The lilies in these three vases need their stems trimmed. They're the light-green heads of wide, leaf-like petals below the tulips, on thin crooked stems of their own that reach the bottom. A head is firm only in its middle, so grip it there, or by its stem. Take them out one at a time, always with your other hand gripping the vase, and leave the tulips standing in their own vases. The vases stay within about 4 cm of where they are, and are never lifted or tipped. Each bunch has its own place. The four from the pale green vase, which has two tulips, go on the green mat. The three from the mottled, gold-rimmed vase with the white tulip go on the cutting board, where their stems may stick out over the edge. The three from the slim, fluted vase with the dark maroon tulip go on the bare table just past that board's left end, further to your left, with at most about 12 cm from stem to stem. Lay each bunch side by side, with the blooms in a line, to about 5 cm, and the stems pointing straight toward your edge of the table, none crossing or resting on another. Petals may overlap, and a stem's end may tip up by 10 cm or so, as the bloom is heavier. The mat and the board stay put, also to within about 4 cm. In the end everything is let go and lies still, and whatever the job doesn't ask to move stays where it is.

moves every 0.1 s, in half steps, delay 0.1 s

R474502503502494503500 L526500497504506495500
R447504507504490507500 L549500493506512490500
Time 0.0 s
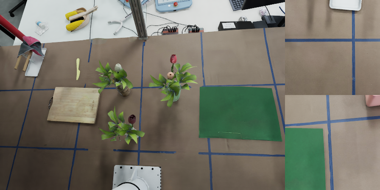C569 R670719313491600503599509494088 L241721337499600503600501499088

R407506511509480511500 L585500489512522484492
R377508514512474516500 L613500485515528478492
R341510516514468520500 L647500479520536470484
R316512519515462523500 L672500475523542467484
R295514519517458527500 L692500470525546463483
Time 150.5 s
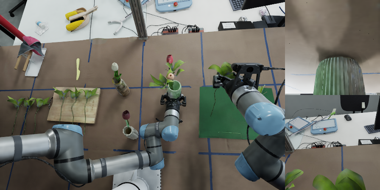C569 R563680333500575566600503497056 L510759347510550586401501511072

R622654533414512473490
R622660537416512474490
R623664539419512474490
R623668539422514475490
R624672540424514476490
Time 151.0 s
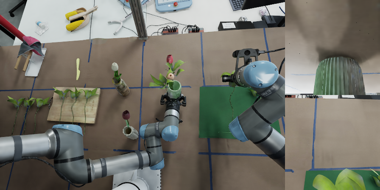C569 R581705338516595528599485494056 L510759347510550586401501511072

R626674539427514477490
R626674539428514478490
R618672534434512480490
R612668531439512482490
R595662527449510483490
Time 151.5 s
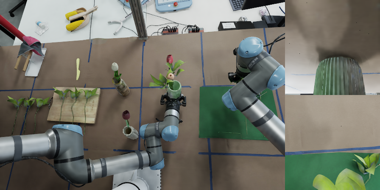C569 R599732344529595491596471495056 L510759347510550586401501511072

R581656521457508485490
R559644515469506490490
R542632509477504492490
R525614507486502496490
R514600504492502498490
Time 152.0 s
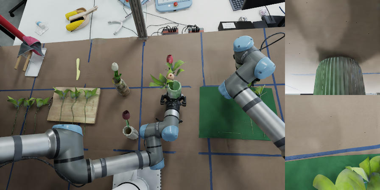C569 R609754347534590472593464498056 L510759347510550586401501511072

R507580501
R503564501
R502548499
R500536500
R500524500
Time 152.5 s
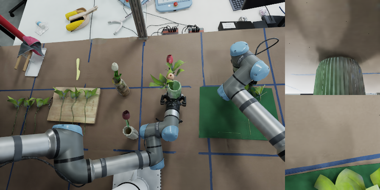C569 R610764347534589471593464499056 L510759347510550586401501511072

R500516500
R500508500
R500504500
hold
hold
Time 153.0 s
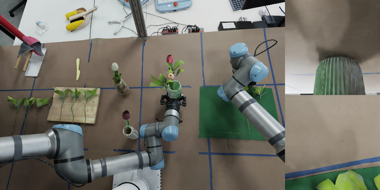C569 R610766347534589471593464498056 L510759347510550586401501511072

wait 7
R500500500500500500517
R500500500500500500517
R500500500500500500517
R500500500500500500517
R500500500500500500516
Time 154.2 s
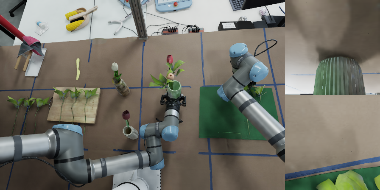C569 R610766347534589471593464498072 L510759347510550586401501511072

hold
hold
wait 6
R497492502
R495484503
R487466505
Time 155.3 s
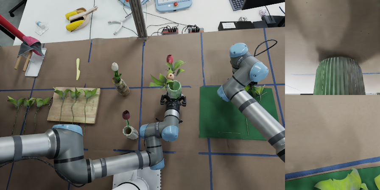C569 R610766347534589470593464498073 L510759347510550586401501511072

R482450508
R472434511504498503500
R466422512506496506500
R455418514512492514500
R446418514519490521500
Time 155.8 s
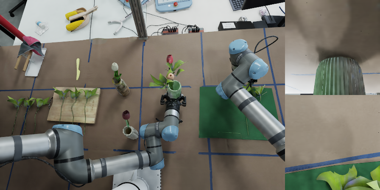C569 R606757349533590472594465499073 L510759347510550586401501511072

R440428511529484532500
R433438508537480541500
R428450506547474551504
R422456505551470558500
R417456503554466564506
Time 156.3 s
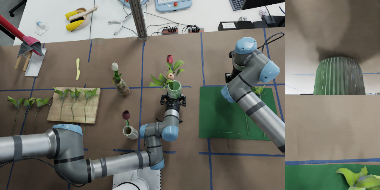C569 R596749351516598492599484504073 L510759347510550586401501511072

R412452503555462565506
R409444501554458568505
R406436500553454566500
R403428499553452566500
R403424499551448566500
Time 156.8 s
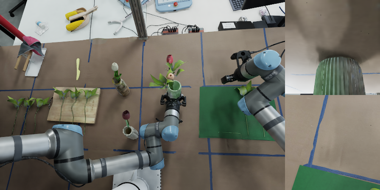C569 R582741352480596520596515525079 L510759347510550586401501511072

R403418499550446564500
R402412500550444564500
R402408500546442561500
R398402502546438561500
R399398504544436558505
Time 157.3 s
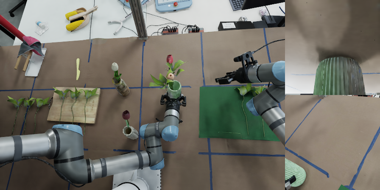C569 R567728353443576531576534556080 L510759347510550586401501511072

R400396506543432556505
R401394508539430554505
R404394508537428550505
R405406510534432545500
R406418512532436540500
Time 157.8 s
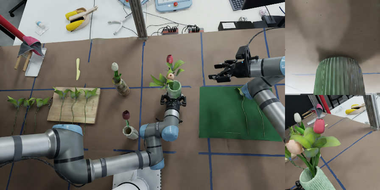C569 R551712355415549519540536585085 L510759347510550586401501511072

R414442510525448532500
R418460509521456525500
R430482505514470517500
R436500501509480511500
R454506500506488506500
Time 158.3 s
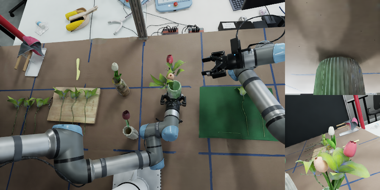C569 R539705356406535502513529595085 L510759347510550586401501511072

R469506499502494503500
R482504501
R491502500
R496502500
hold
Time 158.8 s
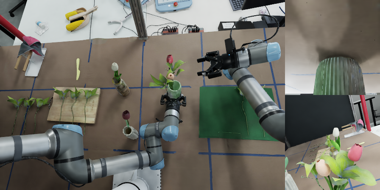C569 R535706356406534500511529595085 L510759347510550586401501511072

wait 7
R487502501502500503500
R474502503501500506500
R455506505501502511500
R441508506503502514500
R426510507503502517500
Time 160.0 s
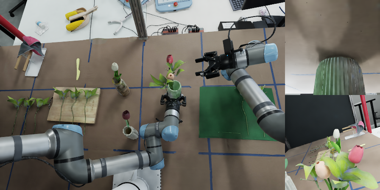C569 R531707357405531501510528595085 L510759347510550586401501511072

R415512509504502519500
R411512509503502517500
R410514507502502515500
R416514506501502511500
R424514504501502506500
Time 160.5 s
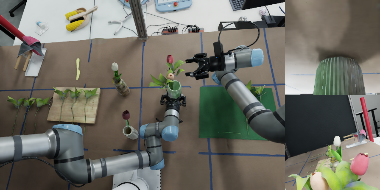C569 R519709358403523502509528596085 L510759347510550586401501511072

R435512502
R444510502
R455508502
R464506502
R475504500501500502460
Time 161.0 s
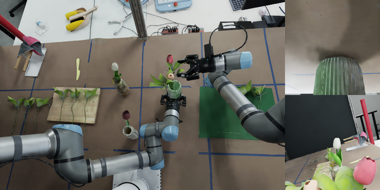C569 R510710358402521503509528596085 L510759347510550586401501511072

R484502500501500502460
R491502500500500500460
R496500500
R498500501500500500460
R498500501500500500460
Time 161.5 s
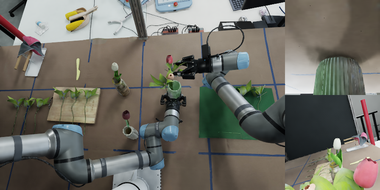C569 R508711358402521503509528596058 L510759347510550586401501511072

R499500498500500500460
R500500500500500500460
R500500500500500500460
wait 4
R504492500
R507482501
R512466500
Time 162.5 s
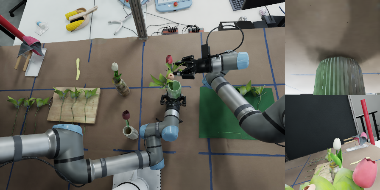C569 R508710358402521503509527596058 L510759347510550586401501511072

R518452504
R522430506
R523410508
R525388511
R523372512
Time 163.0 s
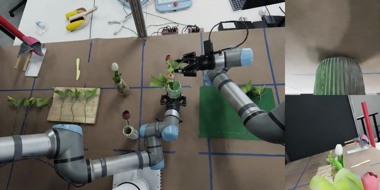C569 R510701359402521503509527596058 L510759347510550586401501511072

R522358515
R519350517
R519344517
R516342516
R512350514
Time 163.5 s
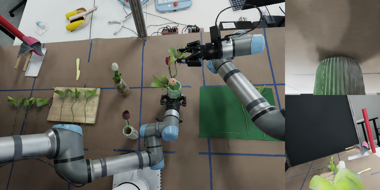C569 R513679361402521503509528596058 L510759347510550586401501511072

R510356513
R508376509
R506392506
R505422504
R504448503
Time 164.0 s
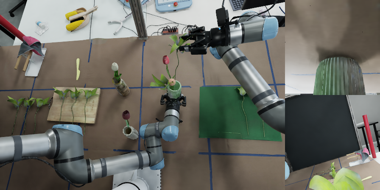C569 R514660363402521503509528596058 L510759347510550586401501511072

R501470502
R501484502
R501490502
R501494502
hold
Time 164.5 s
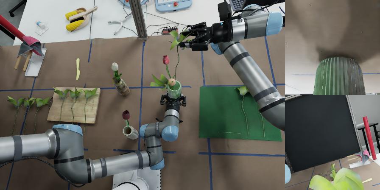C569 R514656363402521503509528596058 L510759347510550586401501511072

hold
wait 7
R506498503501502497490
R514492508501504493490
R532502521502510483490
R554510531506516474490
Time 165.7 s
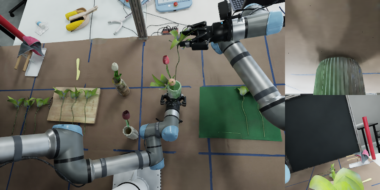C569 R515656364403523504510527596058 L510759347510550586401501511072

R581540542503524461490
R600564547503530452490
R620598542495534446490
R633624537488538442490
R642646519478540444490
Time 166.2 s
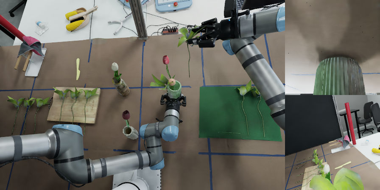C569 R528665370412544518530522593058 L510759347510550586401501511072

R645662505471542448490
R642670487463544450490
R638674475456546451490
R628672462452548451490
R622668456447550452490
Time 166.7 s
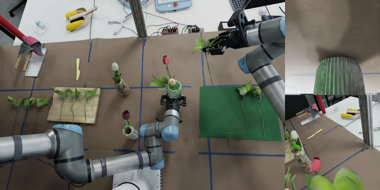C569 R549689371432569526556526579057 L510759347510550586401501511072

R614662450446552450490
R609656445445554446490
R605650441444554445490
R601646439443556443490
R597642436443556443490
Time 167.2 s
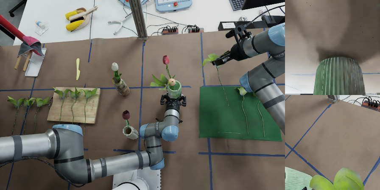C569 R565713364460590518582525552057 L510759347510550586401501511072

R596638434443556443490
R593634434443556443490
R589630434443556443490
R580626439446554445490
R575628442447552447490
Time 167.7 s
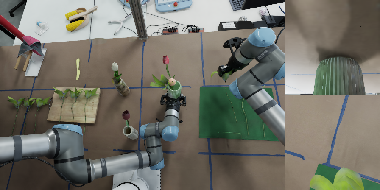C569 R579734355491600496598509519057 L510759347510550586401501511072

R564626450456544454490
R554626458462538462490
R540620468473528472490
R528616477479520480490
R517606486489512488490
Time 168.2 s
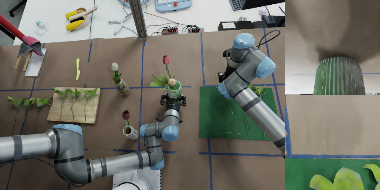C569 R587753349509597476600490499057 L510759347510550586401501511072

R509596492493506492490
R504578495
R501564497
R499548498
R500536500
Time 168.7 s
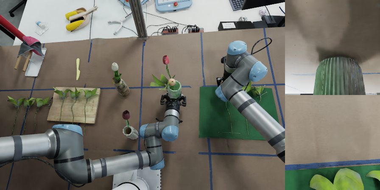C569 R589766347512595473599487497057 L510759347510550586401501511072

R500524500
R498514501
R498508501
hold
hold
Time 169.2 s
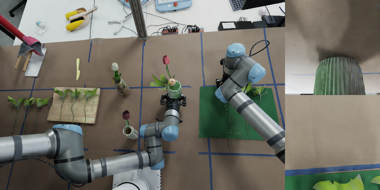C569 R589769347512595473599487497057 L510759347510550586401501511072

hold
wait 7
R500500500500500500518
R500500500500500500518
R500500500500500500518
R500500500500500500518
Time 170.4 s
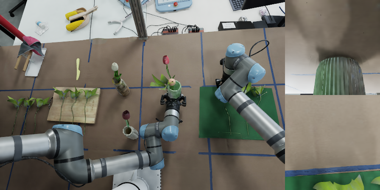C569 R588769347512595473599487497058 L510759347510550586401501511072

R500500500500500500517
hold
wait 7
R500492500
R499484503
R496466505
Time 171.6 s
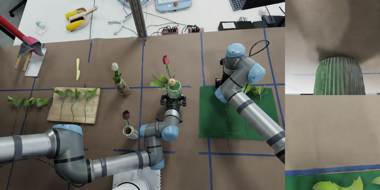C569 R588769347512595473599487497075 L510759347510550586401501511072

R495452507
R489430509503500501500
R482412508505498502500
R466394501513494502500
R453380494520490503500
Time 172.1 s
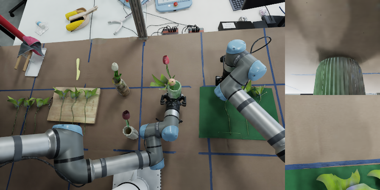C569 R586760349511596474599487497075 L510759347510550586401501511072

R435368482531484503488
R418362473540480502488
R396358462555474504478
R379358451563470506478
R364358446570464506477
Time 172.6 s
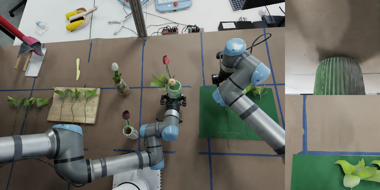C569 R574740345512599495599488505063 L510759347510550586401501511072

R355358442576462508481
R349360440577460510478
R347364439579460510481
R344370439580458512480
R343376437580458512483
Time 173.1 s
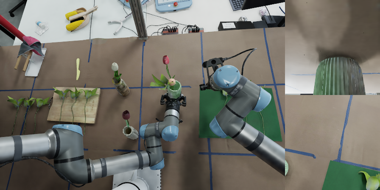C569 R552720337505593535597487521038 L510759347510550586401501511072

R343392433580458512483
R344406427581456514486
R346430422579458513491
R347450416579458513493
R358480424570464511500
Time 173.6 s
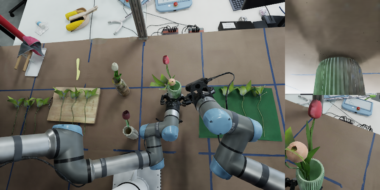C569 R528707327488571570591480537021 L510759347510550586401501511072

R369502431565468509500
R394524450552476507500
R411534465542480506500
R435538486530486504500
R454538503520492503500
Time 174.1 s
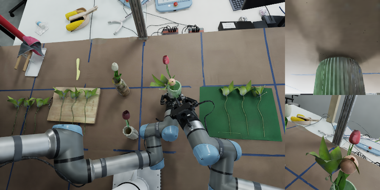C569 R510708319473547584586472543020 L510759347510550586401501511072

R471530509512496500500
R484520509507498501500
R492512507
R497506504
hold
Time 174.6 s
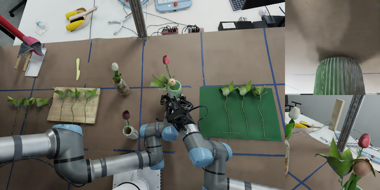C569 R507712320471542586585470543020 L510759347510550586401501511072

hold
hold
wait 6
R497504511497500499500
R493510520
R487518535496502500500
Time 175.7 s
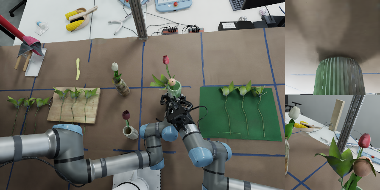C569 R507712321471542586585470543020 L510759347510550586401501511072

R483524544496504500500
R480530555494504501500
R477534561494504501500
R477536566494504501500
R476536567
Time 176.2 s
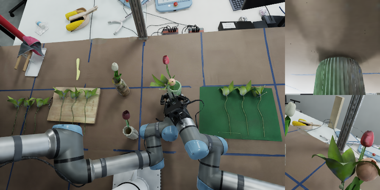C569 R504716328473544585586471542020 L510759347510550586401501511072

R478534563
R480532557
R484526548
R487522542
R489518534
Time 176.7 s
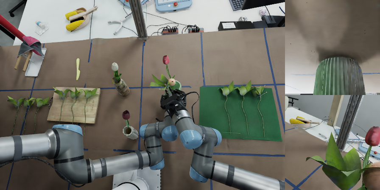C569 R501721337474546585586472542020 L510759347510550586401501511072

R491514525
R494510517500500500480
R495506512500500500480
R497504506500500500480
R497502504
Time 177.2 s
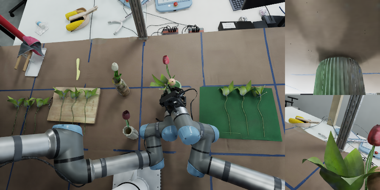C569 R500723340474546585587472542009 L510759347510550586401501511072

R498500501500500500491
R498502501500500500493
R498500501500500500493
R498500501500500500493
R500500500
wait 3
R497492499
R495482498
R491464500
R488446500
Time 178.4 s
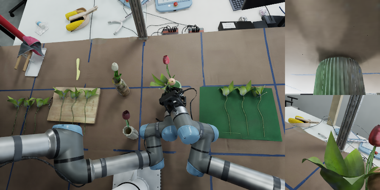C569 R500722340474546585586472542007 L510759347510550586401501511072

R484422504
R483404507
R480382509
R479366512
R480354514
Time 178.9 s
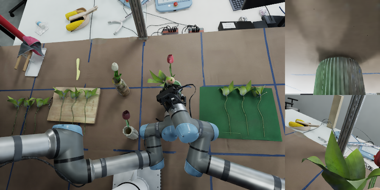C569 R497709341474546585586472542006 L510759347510550586401501511072

R478344514
R478338514
R483336514
R486346512
R488356511
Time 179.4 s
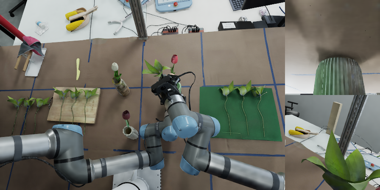C569 R494686343474546585586472542005 L510759347510550586401501511072

R493374508
R494390506
R497420504
R499448503
R501468502
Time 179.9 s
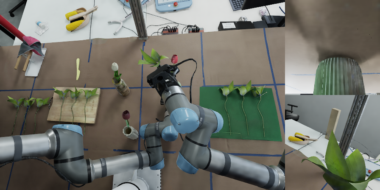C569 R493671344474546585586472542005 L510759347510550586401501511072

R501482502
R502490499
R502492499
R502494499
hold
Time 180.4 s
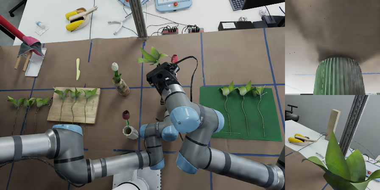C569 R493669344474546585586472542005 L510759347510550586401501511072

hold
hold
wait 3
R495492491497500502495
R492480482492500502495
R484476459480504505495
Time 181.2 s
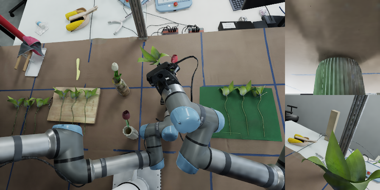C569 R493668344474546585587472542005 L510759347510550586401501511072

R476472438470506508495
R478478420454508508495
R480486408441510510495
R497500412427512509495 L497502499500500500516
R514510423418514505495 L497502499500500500516
